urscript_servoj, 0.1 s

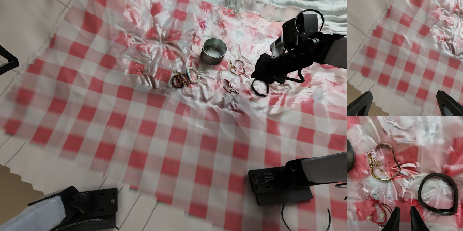R joints -2 95 61 -36 -3 26, 359 -308 64, 33 5 -94, -43 -88 -19, 17. L joints 13 76 98 -83 7 10, 275 356 315, 49 -1 -87, 2 -100 2, 92. Camera 64 58 554, 33 -8 -94, -11 -99 4
servoj([-0.0299, 1.6636, 1.0582, -0.6228, -0.0476, 0.4567]) # right
rq_move(208) # right
servoj([0.2330, 1.3240, 1.7160, -1.4550, 0.1303, 0.1805]) # left
rq_move(0) # left

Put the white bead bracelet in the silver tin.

servoj([0.0656, 1.6800, 1.1092, -0.6347, -0.0264, 0.4054]) # right
rq_move(204) # right
